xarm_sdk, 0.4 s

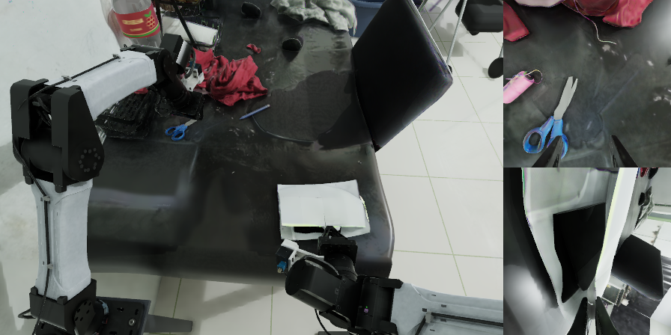R 197 -172 56, 87 -5 -49, 49 8 87, 9. L 521 194 66, 31 -8 -95, -26 -97 0, 45. Camera 3 -30 615, 53 6 -84, 7 -100 -3
right.set_servo_cartesian([197.4, -172.2, 55.9, 119.5, 5.3, 89.6])
right.set_gripper_position(77)
left.set_servo_cartesian([521.3, 194.0, 65.6, 179.9, -18.9, -14.7])
left.set_gripper_position(409)

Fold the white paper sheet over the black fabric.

right.set_servo_cartesian([199.0, -169.1, 61.4, 118.6, 3.2, 89.0])
right.set_gripper_position(0)
left.set_servo_cartesian([521.3, 194.0, 65.6, 179.8, -18.8, -14.7])
left.set_gripper_position(411)
